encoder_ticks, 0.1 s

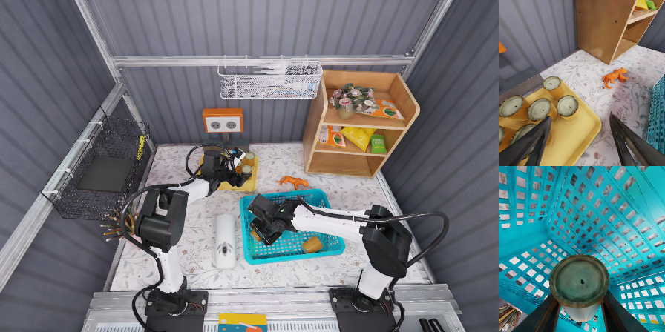R joints 56 101 69 -38 -2 104, 210 30 72, 16 31 -94, -70 -63 -33, 49. L joints -15 110 65 12 31 16, 470 87 128, 57 -68 -46, -76 -65 3, 78. Camera -123 60 873, 63 0 -77, -2 -100 -1
2690,3203,2831,1619,2027,3234,49,1874,3294,2787,2185,2405,2226,78

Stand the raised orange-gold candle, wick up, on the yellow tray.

2675,3142,2902,1531,2004,3198,7,1870,3284,2853,2071,2440,2251,78
